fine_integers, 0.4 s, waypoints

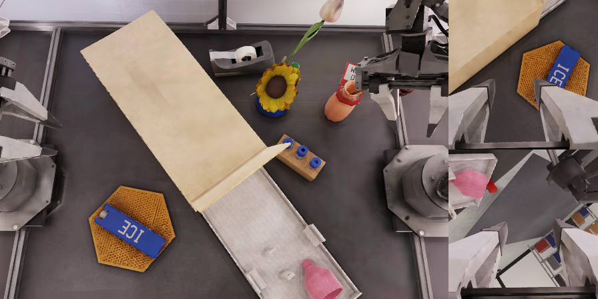R 45 -287 299, -69 -21 -69, -31 -78 55, 38. L 1 225 342, 0 -58 -82, -100 0 -1, 32. Camera -148 -5 773, 30 0 -95, 1 -100 1
4539,-28713,29925,24510,-7033,-9143,3813,81,22455,34224,18695,-18743,5991,3180

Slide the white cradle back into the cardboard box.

-2133,-27076,28386,25490,-2628,-2303,3800,81,22455,34224,18699,-18744,5984,3200
